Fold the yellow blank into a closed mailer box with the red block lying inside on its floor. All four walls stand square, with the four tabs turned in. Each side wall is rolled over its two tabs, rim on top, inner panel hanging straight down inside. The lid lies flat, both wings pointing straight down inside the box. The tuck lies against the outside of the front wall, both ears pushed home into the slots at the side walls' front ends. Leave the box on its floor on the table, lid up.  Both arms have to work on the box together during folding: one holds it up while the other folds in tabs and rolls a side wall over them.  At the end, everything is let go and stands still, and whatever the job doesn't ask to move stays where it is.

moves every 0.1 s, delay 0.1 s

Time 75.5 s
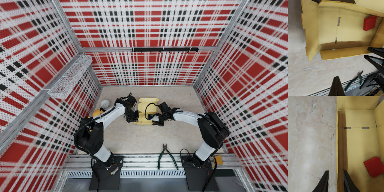C550 R517691331441581498498501600027 L486678330541591494590461516000

R501512502499502496474
R501512502499502496474
R501512502499502496491
R501512502499502496500
R501512502499502496500
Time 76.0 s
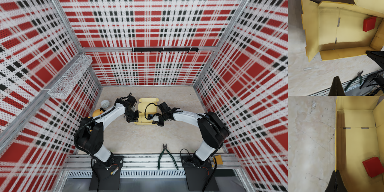C550 R517691331441581498498501600002 L486678330541591494590461516000

R501512502499501496500
R501512502500501496499
R501512502500501496499
R501512502499501496499
R501512502499501496499
R502506504493501496499
R502500506486501496499
R502494509481501497499
R503490507477500497499
R505491502476499497499
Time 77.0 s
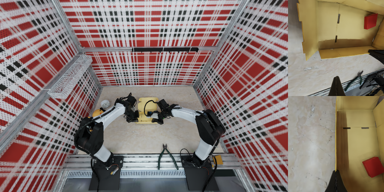C550 R516688335442581491499511599002 L486678330541591494590461516000

R505493497476499497499
R506498492480498497499
R506501490483498497499
R505505490488499497499
R503506493491499498499
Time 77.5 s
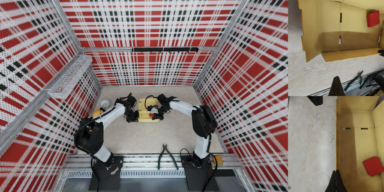C550 R516683337442578476499529596002 L486678330541591494590461516000

R502507495494499498499
R502508497495499498499
R502508499496500498499
R501508500496500498499
R501508500496500498499
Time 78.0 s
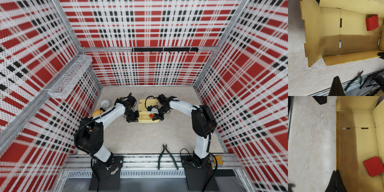C550 R517683335443577473499532595002 L486678330541591494590461516000

R501508500496500498499
R501508500496500498499
R501508500496500498499
R501507500497500499499
R502504500
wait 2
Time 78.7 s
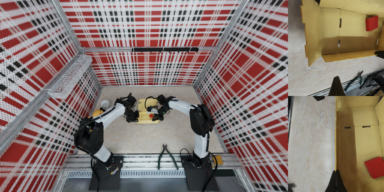C550 R517685335444577470499536593002 L486678330541591494590461516000

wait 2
R501504499507500499499 L502500514505501504500
R501508496514500500499 L503500529510502509500
R501511494519500499499 L505508539513502512500
R499506498524500500499 L505518542515502514500
R494499506523500501499 L501519531512501511500
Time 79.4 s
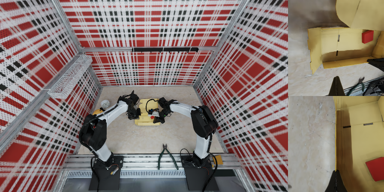C550 R519690331444579475499530595002 L488679338534594500593466512000

R494499509522501501499 L501526526513501512500
R495501510522502501499 L501530525516502512500
R497500508518502500499 L501525520513501510500
R497500508515502499499 L499529514513501511500
R497501508513503498499 L498529512515501512500
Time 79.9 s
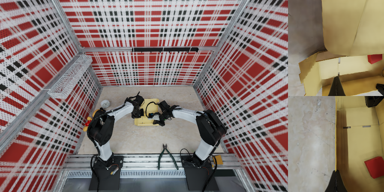C550 R518691330443581489497512599002 L490689345521597512598479504000

R499501507510503498499 L497528509512501510500
R500500506508503498499 L497525508509500507500
R501500506507503498499 L496519510506498503500
R501500505506502498499 L495516508505498502500
R501500504506502498499 L496512506503498501500
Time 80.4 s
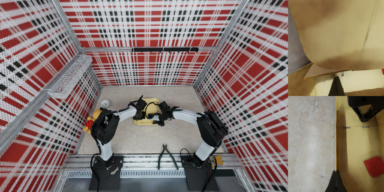C550 R518691331442581493497507600002 L490697346513597521599487500000

R501500504505502498499 L495509504
R501500504505502497514 L495507502
R501500504505502497511 L495506501
R501500504505502498508 L494506501
R500499503505501499500 L494506501
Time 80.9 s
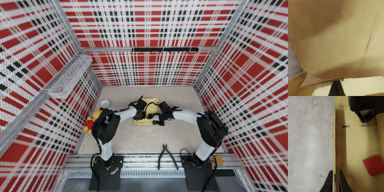C550 R518691331443582494498506600013 L491698347513597522599487500000

R499499502504501499500 L494506501
R499499502504501499500 L494506500
R499502502504501499500 L494506500
R498506502504501499500 L494506501
R498509502504501499500 L494506501
R498512502504501499500 L494506500
R498511502503501499488 L494506500
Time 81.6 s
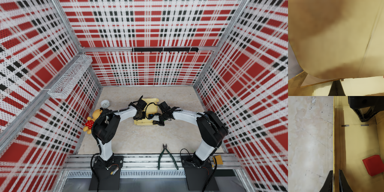C550 R518692332443582495498504600013 L491698347513597522599487500000

R498509501503501499488 L494506501
R498506501503501499500 L494506501
R498506501503501499500 L494506500
R499506501503501498500 L494506500
R499506501502501498500 L494506501
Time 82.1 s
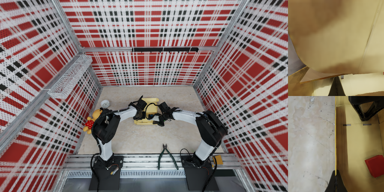C550 R518693332443582496498504600002 L491698347513597522599487500000

R499505501502501498499 L494506500
R499506501502501498499 L494507500
R499506501502501498499 L494506501
R499506501502501498499 L494506500
R499506501502501498499 L493493499498498499500
R499505501502501498499 L492480498495498496500
R499505501502501498499 L491466494492498493500
R500506500 L492453493492497490500
R501505500 L492452491492497490500
R502501501495501498499 L492453481491498489500
R502497502491501498499 L492459474489499489500
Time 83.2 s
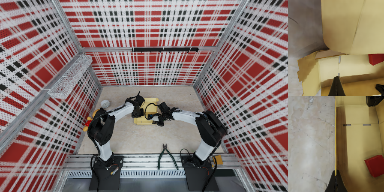C550 R517693332443582497498502600002 L489687346519597515598480505000

R501493504488501499499 L491464471489499489500
R502488502484501499499 L493476471489499489500
R504485501483500500499 L496487473490499489500
R503484499484500500499 L497495476491499490500
R503486496486499501499 L496500477492499491500
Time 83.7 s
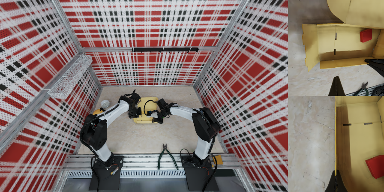C550 R517691335445582487500516599002 L487678338530595503595470510000

R502488494488499501499 L496500481493498492500
R502489494489499501499 L497498484495498493500
R502490495490499502499 L498497487496498493500
R501490496491499502499 L497497487497499493500
R501490497492500502499 L497497488497498494500
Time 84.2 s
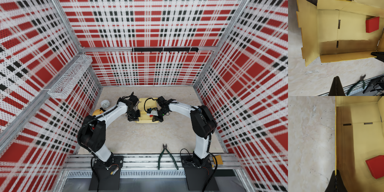C550 R517689335445581477500527596002 L487679332536593496593465514000

R501489497492500502499 L497496492498498495500
R500489498492500502499 L498496495499499496500
R500490498494499502499 L498496496500499496500
R500492498496499502499 L498496497500499497500
R501493497497499502499 L497496497500499497500
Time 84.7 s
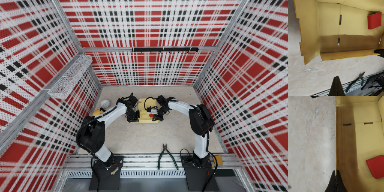C550 R517688335446579472500533594002 L487679331538592494592463515000

R500493497497500503499 L497496497500499497500
R500493498498500503499 L497496498501499497500
R500493499498500503499 L497496498
R500493499498500503499 L497496497
R500493499498500503499 L497496497
R500493499498500502499 L497496497
R500494499498500502499 L497496498
R500494499 L497496497
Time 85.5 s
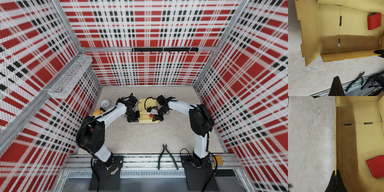C550 R517687335446579471500534594002 L487679330539592493592463515000

R499494500 L497496498
R499494500 L497496497
R499495500 L497496497
R499495500 L497496498
R499495500 L497497498
R499495500 L497497497
R499495500 L497496497
R499495500 L497496497
R499495501 L497496498
R500496501 L497496498
R500497500 L497496498
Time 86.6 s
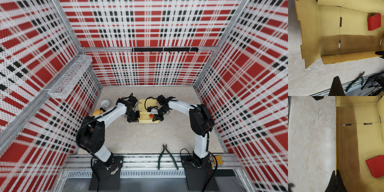C550 R517686335445578470500536593002 L487679330539592493592463515000

R500499500 L497496498
L497496498
L497496498
L498510494505499495500
L500524490509499493500
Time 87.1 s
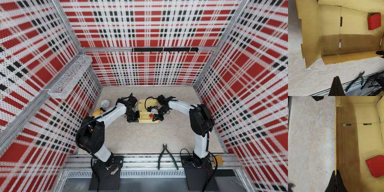C550 R517686335445578470500536593002 L486680330539592494591462515000

L504525506508500494500
L510517531507500495500
L523507549507500495500
L529507550505500496500
L524505533504501497500
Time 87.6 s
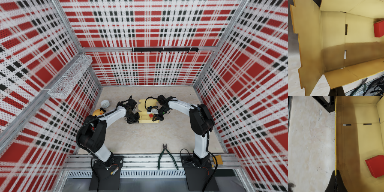C550 R517686335444578470499536593002 L488688336543590499589458514000

L515502519503500498500
L509501506
L496488513
L483475521
L476478531
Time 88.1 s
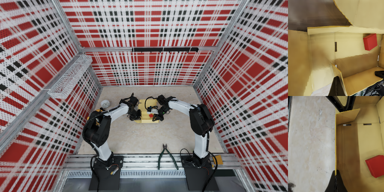C550 R517686335444578470499536593002 L490686341544590501589456514000

L471491534
L472507530496503501500
L484513515495504501500
L490516518496504500500
L494516524498504500500
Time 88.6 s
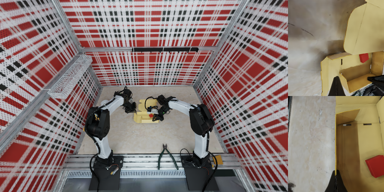C550 R517686335444578470499536593002 L480682355544590504588456515000

L494519534498504499500
L500527534
L509532529
L513525516
L518520505
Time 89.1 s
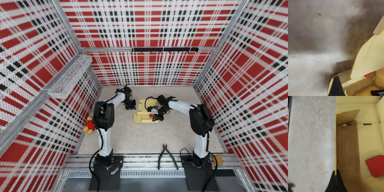C550 R517686335444578470499536593002 L478690367544590502589456515000

L525515496
L523511497
L515511496
L509505485504497499500
L509502472508494499500
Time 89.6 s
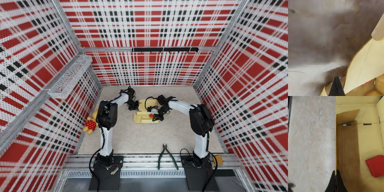C550 R517686335444578470499536593002 L484694366545589501589456512000

L508496472509494500500
L515482480517493499500
L518480487522491498500
L512488491517492499500
L514490499512493499500
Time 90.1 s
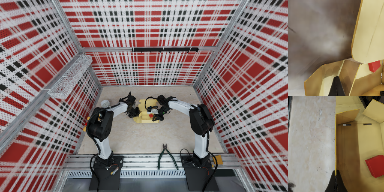C550 R517686335444578470499536593002 L487693349544589511588455514000

L515491508509495499500
L512495505506496500500
L511496502504498500500
L494480507504497495500
L479465510504496490500
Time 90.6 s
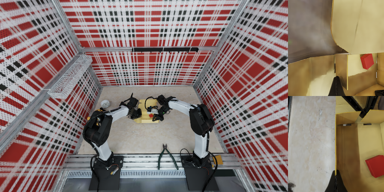C550 R517686335444578470499536593002 L491691348544588518587453515000

L469465503504496488500
L465475493503497489500
L469490481500500490500
L472497478499502490500
L476507477500502491500
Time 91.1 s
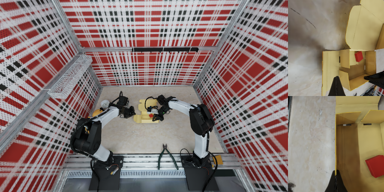C550 R517686335444578470499536593002 L477682348553581525579442520000

L480516475501502492500
L485522474502503493500
L499525483504504494500
L512524493506504496500
L525516501508503497500
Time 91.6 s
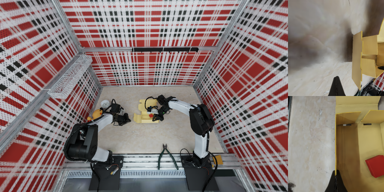C550 R517686335444578470499536593002 L469691336558579522575438525000

L533511505507502497500
L537506507505501498500
L536504509503499499500
L525498512502498502500
L515491515502497504500
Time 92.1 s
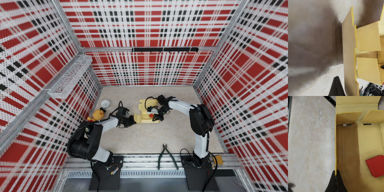C550 R517686335444578470499536593002 L481695334561576521574435518000

L510484519503499510500
L511481516503502514500
L512485510502504518500
L510491505500504521500
L506499501499503519500
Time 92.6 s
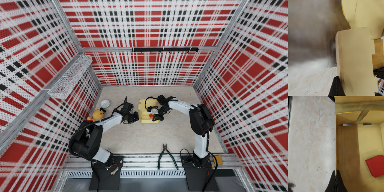C550 R517686335444578470499536593002 L488687340553582524581443514000

L504503500498502516500
L500495505498499505500
L499485512499497496500
L510481516500495487500
L520481516500494481500
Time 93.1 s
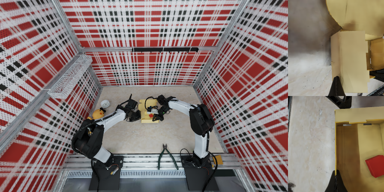C550 R517686335444578470499536593002 L490683341545586521586451514000

L522485513501495483500
L518488511502497487500
L511493508502498492500
L499496504501500499515
L491497502501501503515
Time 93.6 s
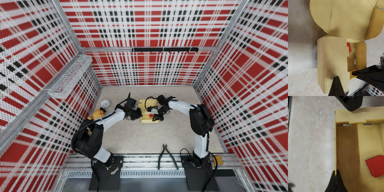C550 R517686335444578470499536593002 L494679343556579523578440519002

L487497501501502505511
L486495502502502506500
L488493503503502505500
L489491504504502505500
L489491505504502505500
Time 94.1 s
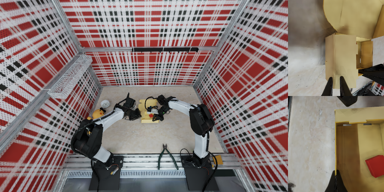C550 R517686335444578470499536593002 L490681342553583520581444519014

L489491505505502505500
L489491506505502505500
L491492506504501504500
L494493506504501503500
L497493507504500502500
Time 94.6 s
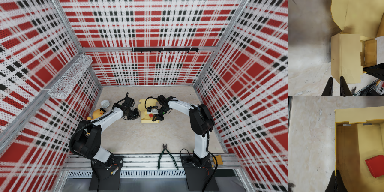C550 R517686335444578470499536593002 L487680341549585519583448517014

L498493507504500502500
L498493507504500501500
L499493507504500501500
L499492508505500501500
L499492508505500501500
L499493508505500501500
L499492508504500501500
L499493507504500501500
L500492507504500501500
L500493507505501501500
L500493507504500501500
L500493508504500501500
L500493508504500500500
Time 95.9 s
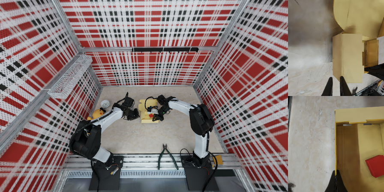C550 R517686335444578470499536593002 L486680341548586519584449517014

L500493507504500500500
L500493507504500500500
L500493507504500500500
L500493507504500500500
L500493507504500500500
L500493507504500500500
L500494507504500500500
L500496505503500501500
L500498504
L500499503
hold
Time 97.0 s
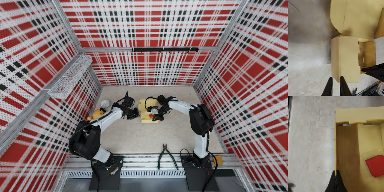C550 R517686335444578470499536593002 L486678343548585522584449516014

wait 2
R500504499505500500499
R501508497510500500499
R501511497515500500499
R499512501519500500499
R496513504521500500499
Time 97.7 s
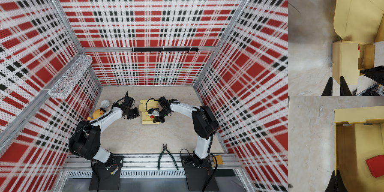C550 R519688332444579475499529596002 L486678343547585522585449516014

R496514507522501500499
R496513509521501500499
R496511510519501500499
R495508512516501500499
R496506512513502500499
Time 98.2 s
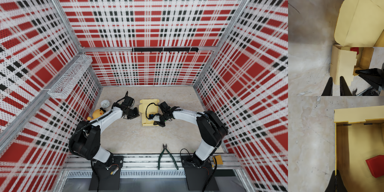C550 R520693329444582491498510600002 L486678343547585522585449515014

R496503512509502500499
R497502510507502499499
R497502509505501499521
R497502507504501499521
R497502505503501499515
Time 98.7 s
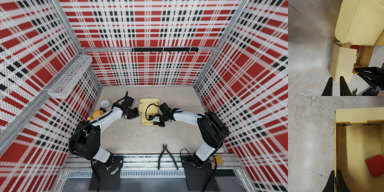C550 R519693330444582497499503600014 L486678343547585522585449515014

R497502505
R498502504
R498502504
R499500504502500500509
R501498504502500500509
R505492504502500500505
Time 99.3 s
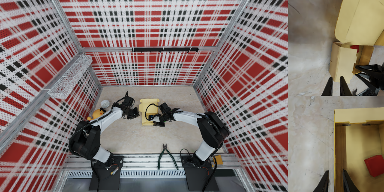C550 R519693331444583498499502600027 L486678343547585522585449515014

R509486504
R511482503
R513481504
R512480503
R511479504
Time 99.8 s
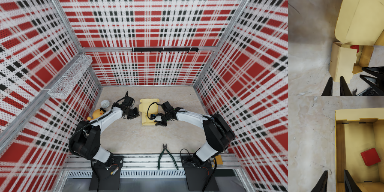C550 R523688330444583499500502600030 L486678343547585522585449515014

R507482506501506497500
R503486508500513494500
R502490510500520491500
R502493512500524489500
R503494513501527489500
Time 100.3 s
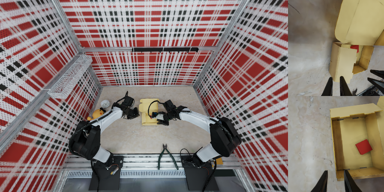C550 R527683330449586503511502599030 L486678343547585522585449515014

R504493516502528490500
R504493517504530491500
R504493518505530493500
R503493518507531494500
R503494519508531496500
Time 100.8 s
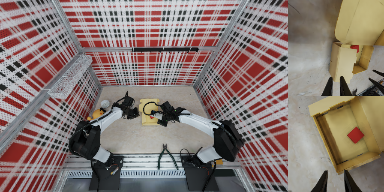C550 R528682331463591517540500592030 L486678343547585522585449515014

R503495519509532497500
R504497519510532498500
R505499517511532500500
R505499517512531501500
R504498518513531503500
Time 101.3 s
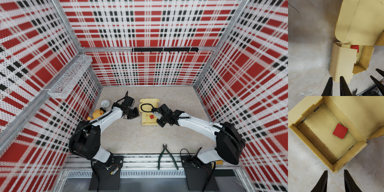C550 R529682333475591533568492573030 L486678343547585522585449515014

R503496520514531504500
R503496520515531506500 L503496500498502506512
R503495519516530507500 L506493500497504513512
R503496519517530508500 L507493499496506519518
R502495519517530509500 L505498493494507523512
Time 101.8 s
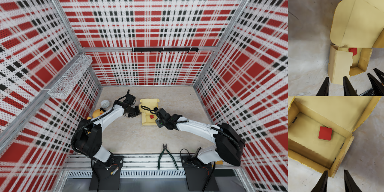C550 R531684335486586549588488547030 L489675346544587522587453513028

R502494520518529510500 L499507488492506526513
R502496519518528511500 L494513487492506526507
R502497517515522508500 L490513486493504522500
R502499515514519507500 L489512487494504519500
R501500515513518507500 L490510489495504518500
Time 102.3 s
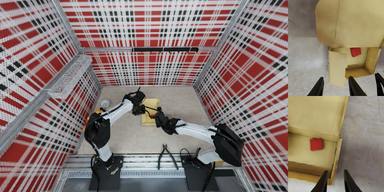C550 R532683338493577563598493519030 L493675346524596516597475506043

R502503513513518507500 L494510492496505518500
R502503512511515505500 L494509491496504515500
R501500511509511503500 L492508490496502511500
R500499510507507501500 L489505491497501508500
R500500508506505500500 L490502492497500506500
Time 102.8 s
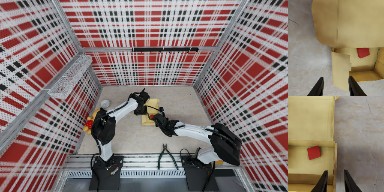C550 R532683339497572570600500505030 L494677346511598514599488502043

R500501507505504499500 L492502493497500505500
R500501507505504499500 L494502493497500504500
R501502507505504498500 L494503493497500504500
R501502507505504498500 L494504493497500504500
R501502506505504498500 L494504493497500504500
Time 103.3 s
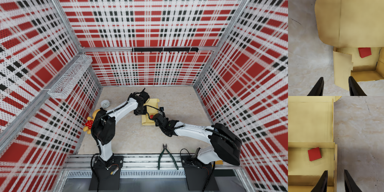C550 R532683340497571570600501504030 L493677346510599514599489501043

R501502506505503498500 L494504493497500504500
R500503506504503498500 L494503493497500504500
R501502506504503498500 L494503493497500504500
R500502506504503498500 L495503494498500503500
R500502506504503498500 L496502495498500503500
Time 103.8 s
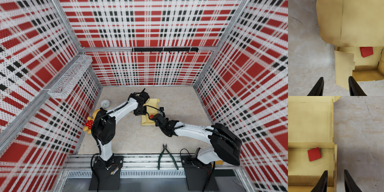C550 R532683340497571571600501504030 L493677346509599513600491502043

R500502506504503498500 L497502495
R500502506504503498500 L497502495
R500502506504503498500 L497502495
R500501506504503498500 L497502495
R500499505503502499500 L497502495
R500497504 L497502496
